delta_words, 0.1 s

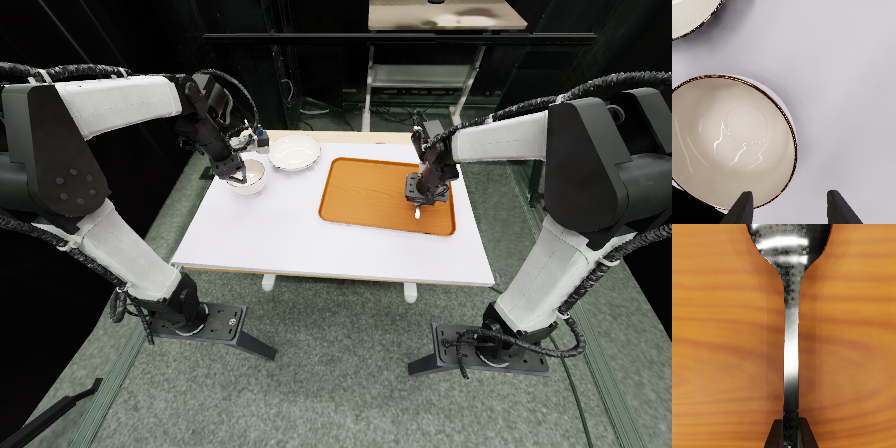R 215 536 438, 2 97 25, 98 3 -18, 8. L -269 449 474, 12 98 18, 41 12 -90, 41. Camera 559, -3 82 57, 100 3 0

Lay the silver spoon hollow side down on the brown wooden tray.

R right 3 down 3 tipright 1 close 8 L right 0 open 1
